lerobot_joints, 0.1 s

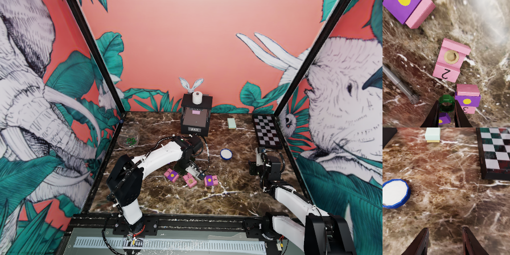R joints 2 63 18 8 -1 0, 308 -289 75, 80 3 -60, 4 -100 1, 40. L joints -43 100 77 -64 -1 81, 239 84 88, 4 -3 -100, -83 56 -5, 21. Camera -115 53 863, 64 1 -77, 2 -100 1
{"right_j1.pos": 2.2, "right_j2.pos": 62.8, "right_j3.pos": 18.3, "right_j4.pos": 8.1, "right_j5.pos": -0.7, "right_j6.pos": -0.3, "right_grip.pos": 42, "left_j1.pos": -42.9, "left_j2.pos": 99.6, "left_j3.pos": 76.7, "left_j4.pos": -63.8, "left_j5.pos": -1.1, "left_j6.pos": 80.8, "left_grip.pos": 22}

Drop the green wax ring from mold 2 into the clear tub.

{"right_j1.pos": 13.1, "right_j2.pos": 70.6, "right_j3.pos": 28.8, "right_j4.pos": -2.3, "right_j5.pos": -8.3, "right_j6.pos": -10.9, "right_grip.pos": 42, "left_j1.pos": -34.9, "left_j2.pos": 93.9, "left_j3.pos": 72.3, "left_j4.pos": -61.5, "left_j5.pos": 0.2, "left_j6.pos": 61.2, "left_grip.pos": 0}
